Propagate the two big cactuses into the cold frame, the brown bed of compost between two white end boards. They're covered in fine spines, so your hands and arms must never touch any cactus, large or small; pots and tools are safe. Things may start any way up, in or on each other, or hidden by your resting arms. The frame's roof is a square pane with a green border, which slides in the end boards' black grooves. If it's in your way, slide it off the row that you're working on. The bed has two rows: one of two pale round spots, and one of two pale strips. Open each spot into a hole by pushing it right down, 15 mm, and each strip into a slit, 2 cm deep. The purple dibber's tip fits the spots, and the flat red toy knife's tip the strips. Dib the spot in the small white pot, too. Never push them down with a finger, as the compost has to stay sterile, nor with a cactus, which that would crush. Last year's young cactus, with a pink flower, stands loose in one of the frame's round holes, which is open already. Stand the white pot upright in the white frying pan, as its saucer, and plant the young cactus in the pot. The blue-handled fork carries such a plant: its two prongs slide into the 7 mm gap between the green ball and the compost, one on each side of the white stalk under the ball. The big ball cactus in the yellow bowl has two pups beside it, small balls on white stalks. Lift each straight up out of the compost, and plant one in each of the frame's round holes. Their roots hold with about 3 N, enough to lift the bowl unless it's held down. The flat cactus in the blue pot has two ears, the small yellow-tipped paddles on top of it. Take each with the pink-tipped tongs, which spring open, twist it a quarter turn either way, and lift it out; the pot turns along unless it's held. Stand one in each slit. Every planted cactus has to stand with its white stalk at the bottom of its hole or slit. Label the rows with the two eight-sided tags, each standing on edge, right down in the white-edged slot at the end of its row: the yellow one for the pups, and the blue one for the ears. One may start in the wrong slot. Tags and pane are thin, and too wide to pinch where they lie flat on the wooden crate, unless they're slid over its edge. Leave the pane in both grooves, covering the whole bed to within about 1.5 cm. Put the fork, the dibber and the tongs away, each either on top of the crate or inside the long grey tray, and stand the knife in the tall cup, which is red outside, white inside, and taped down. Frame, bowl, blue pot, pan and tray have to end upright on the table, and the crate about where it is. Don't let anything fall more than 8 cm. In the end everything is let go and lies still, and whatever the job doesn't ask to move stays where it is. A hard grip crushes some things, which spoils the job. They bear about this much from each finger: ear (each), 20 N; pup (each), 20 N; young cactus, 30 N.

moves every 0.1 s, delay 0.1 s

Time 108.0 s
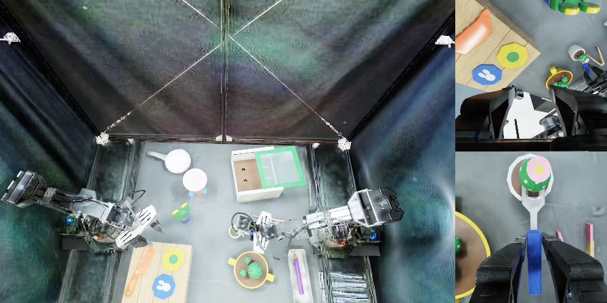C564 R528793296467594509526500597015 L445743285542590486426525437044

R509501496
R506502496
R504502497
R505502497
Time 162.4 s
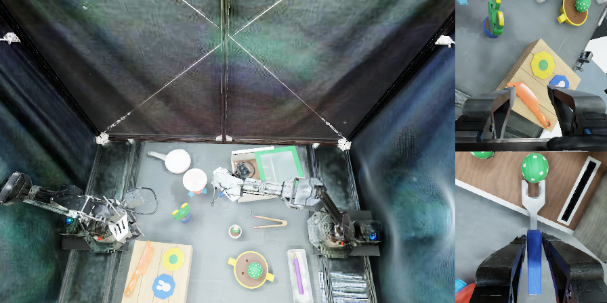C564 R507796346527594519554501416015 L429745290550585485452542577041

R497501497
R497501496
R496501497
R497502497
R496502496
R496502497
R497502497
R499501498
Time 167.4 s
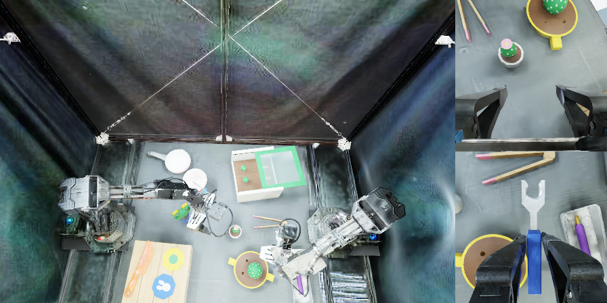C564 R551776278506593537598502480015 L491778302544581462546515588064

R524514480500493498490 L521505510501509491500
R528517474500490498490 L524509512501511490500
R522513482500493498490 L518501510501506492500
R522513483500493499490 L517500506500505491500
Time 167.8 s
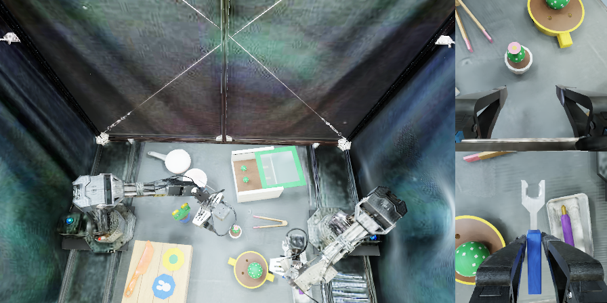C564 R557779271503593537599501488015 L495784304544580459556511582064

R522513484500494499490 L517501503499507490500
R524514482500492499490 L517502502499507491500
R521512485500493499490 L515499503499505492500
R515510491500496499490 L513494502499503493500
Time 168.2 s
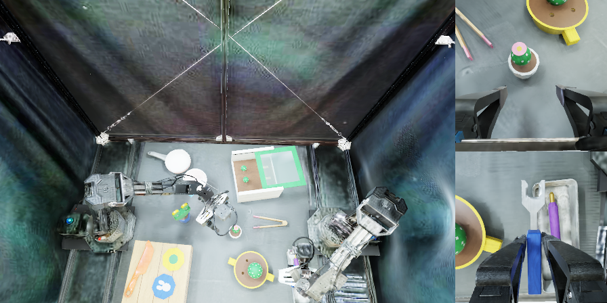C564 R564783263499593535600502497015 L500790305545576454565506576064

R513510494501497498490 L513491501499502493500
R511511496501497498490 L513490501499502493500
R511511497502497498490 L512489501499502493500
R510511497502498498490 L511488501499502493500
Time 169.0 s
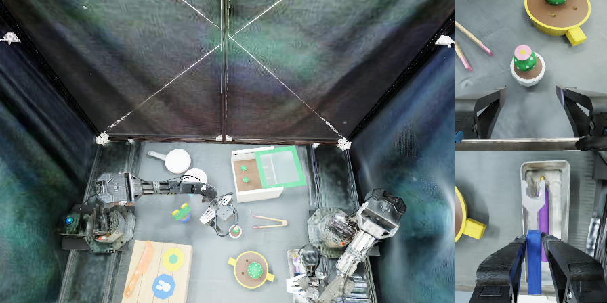C564 R570786258496594534600502504015 L504795305547573450571503571064

R506509502 L508485501500501495500
R505507503 L506485501499500495500
R504506504 L507484501499500495500
R504506504 L506484501500499496500
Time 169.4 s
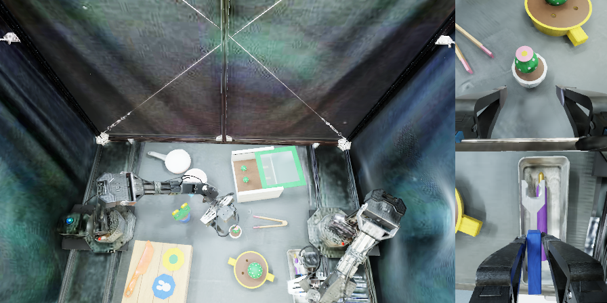C564 R570787257496594534600502506015 L505795305548572450571502570064

R504506503 L505485503500499497500
R503505503 L504485502500499497500
R503504503 L503487502
R502503503 L503491502
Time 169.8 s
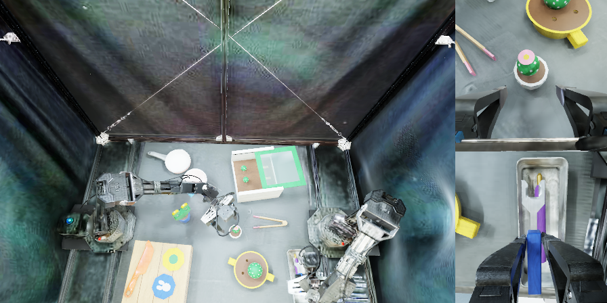C564 R571788257497594535600501506015 L506793305549571450571500570064

L501495500
L501497500
hold
hold
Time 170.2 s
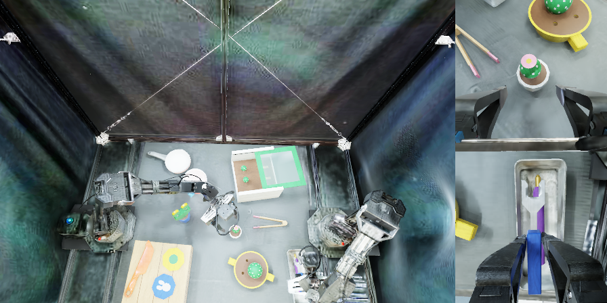C564 R571788258497593536600501506015 L506792305550571450571500570064

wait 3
R500509500
R500516500
R500518500
R500513500
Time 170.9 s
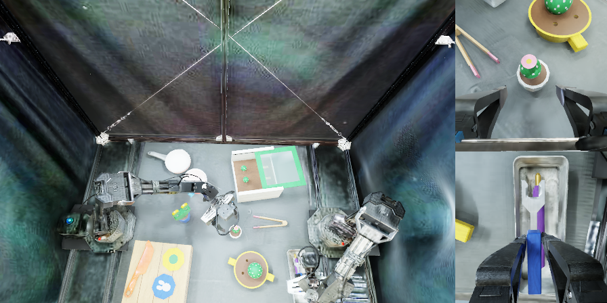C564 R572792258498593536600500506015 L506791305550571450571500571064

R500510500
R500510501
R500509501
R499509501
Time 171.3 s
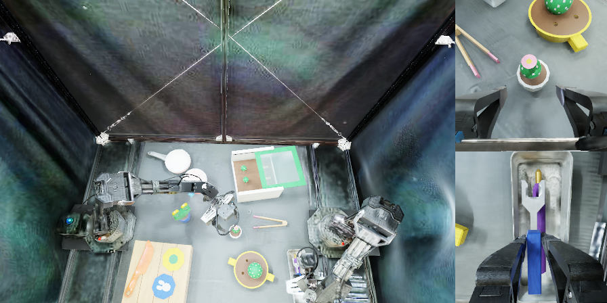C564 R572795258498593535600500506015 L506791305550571450571500571064

R500509501
R500508501
R500507500
R500505501
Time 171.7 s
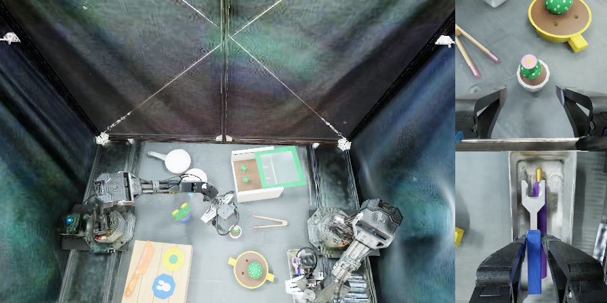C564 R572798258498593535600500506015 L506791305550571450571500571064

hold
hold
hold
hold
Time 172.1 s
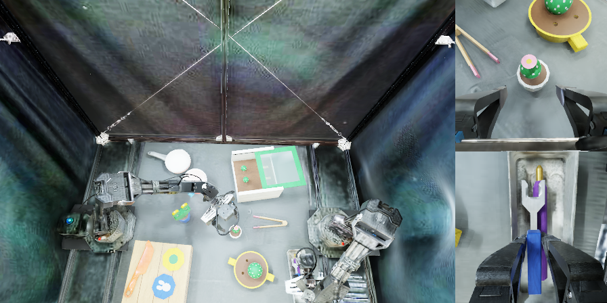C564 R572799258498593535600500506015 L506791305550571450571500571064

hold
hold
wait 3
R500500500500500500514
R499499499500500501507
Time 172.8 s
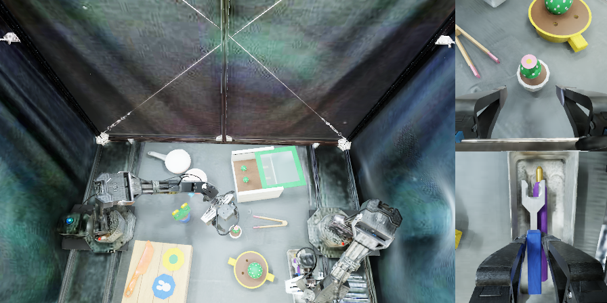C564 R572799258497593536600500506016 L506791305550571450571500571064

R500500500500500500505
hold
hold
hold
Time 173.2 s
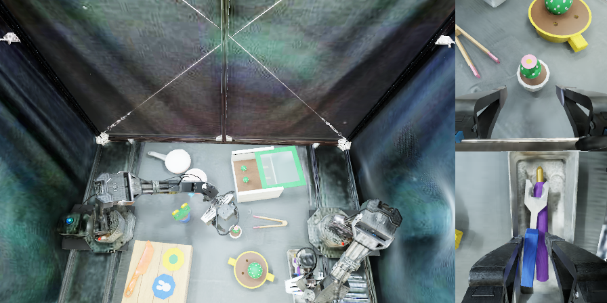C564 R572799258497593536600501506023 L506791305550571450571500571064

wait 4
L502504497
L503509495
L505512491
L506514489
L506516489
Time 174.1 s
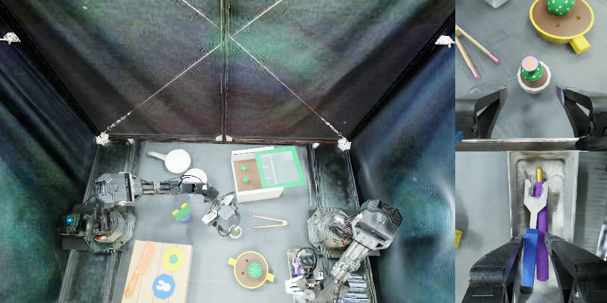C564 R572799258497593536600501506023 L508792304551570450570499571064

L506515490
L506515492
L506513492
L506512494
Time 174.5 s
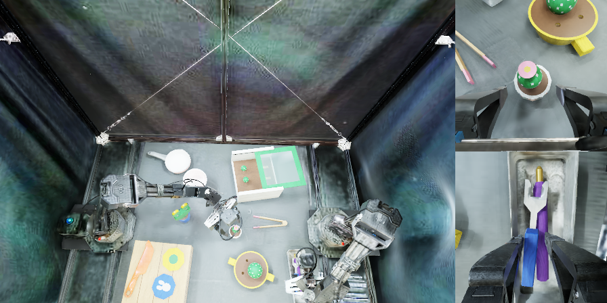C564 R572799258497593536600501506023 L510796301551570451570499571064

L505511494
L505511493
L505511493
L504509494
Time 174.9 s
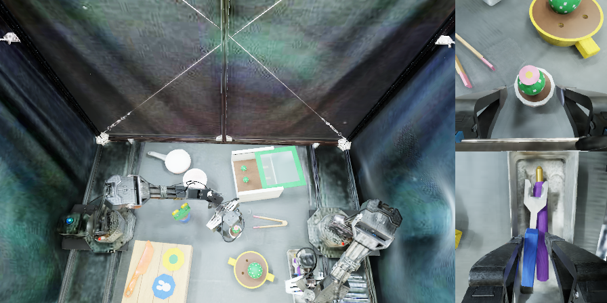C564 R572799258497593536600501506023 L512798300551570451570499571064

L501508495
L500507497
L500506497
L500505497
L500505498
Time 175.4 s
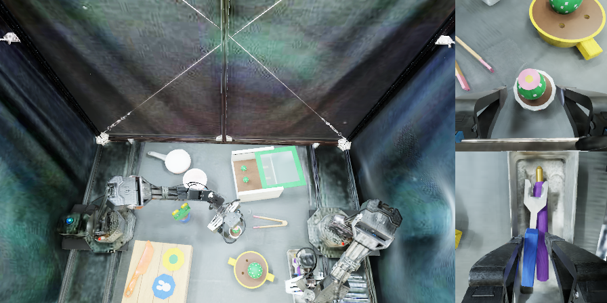C564 R572799258497593536600501506023 L513799299551570451570499571064

L499504498
L499502499
hold
hold
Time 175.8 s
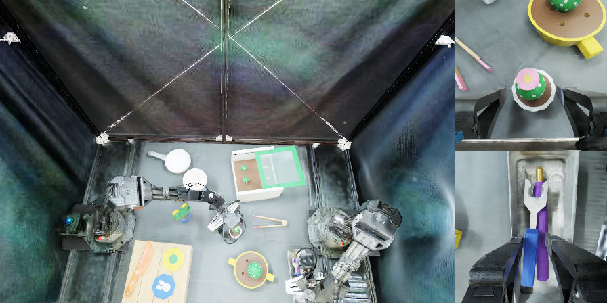C564 R572799258497593536600501506023 L512800299550571450571499571064

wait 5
L500501500500500500493
L499501500500501500493
L500500500500500500493
hold
L500499500500500500495
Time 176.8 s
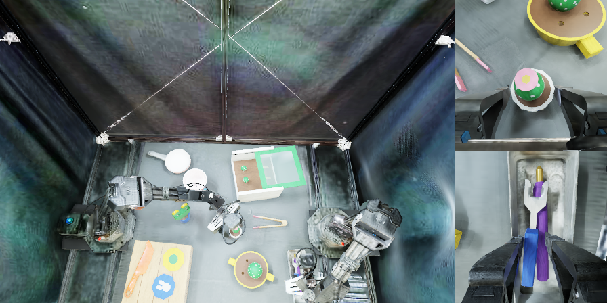C564 R572799258497593536600501506023 L512800299550571450571499570057

hold
L500499500500500500495
hold
L500499500500500500493
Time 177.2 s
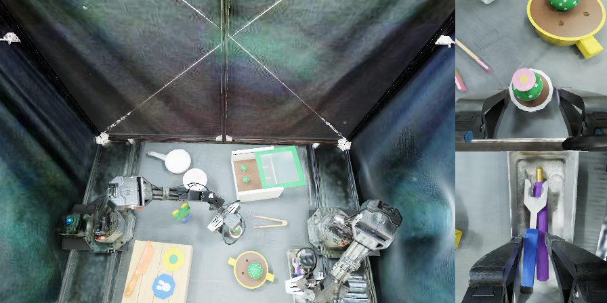C564 R572799258497593536600501506023 L512800299550571450571499570054

hold
L499499500500500500490
hold
hold
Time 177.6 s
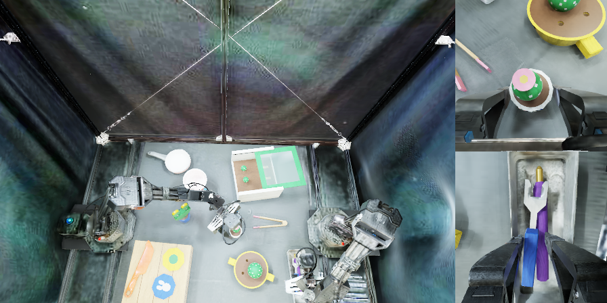C564 R572799258497593536600501506023 L512800299550571450571499570053

hold
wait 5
R500486497 L500491500
R500474494 L500483500
R494463492498499502500 L500478500
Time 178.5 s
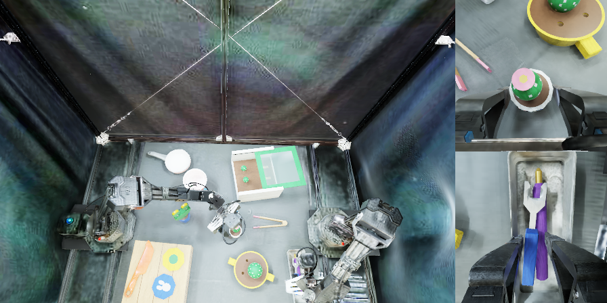C564 R572797258498593536600500506023 L512799299550571450571500571053

R490460492496498504500 L501474500
R477467497494497508500 L499473502
R466476502492496511500 L497472506
R461483505492496512500 L496472508500499499490
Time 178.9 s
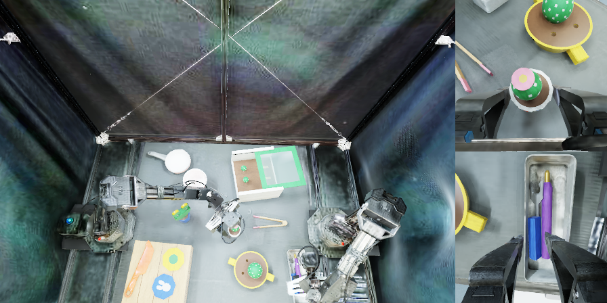C564 R568785256491595531599506509023 L510792298549571450571501570053

R460484507492496512500 L496474516
R460483507492495512500 L497476522501497499490
R463484508493495512500 L497478524501497498490
R463484508493495512504 L498478525501497498490
